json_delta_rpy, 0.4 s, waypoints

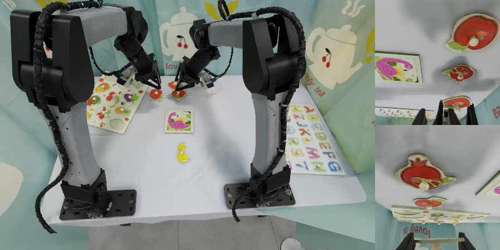R 404 -6 75, 0 58 -81, -100 0 0, 45. L 375 65 106, -4 -41 -91, 100 1 -4, 23. Camera -104 3 580, 54 -6 -84, -6 -100 3

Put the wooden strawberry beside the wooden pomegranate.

{"right": {"position": {"x": 0.6, "y": -61.3, "z": -6.4}, "rotation": {"roll": -5.6, "pitch": 1.3, "yaw": 0.6}, "grip": 0.37}, "left": {"position": {"x": -12.6, "y": 59.2, "z": -11.6}, "rotation": {"roll": 0.4, "pitch": -1.8, "yaw": -7.3}, "grip": 0.26}}
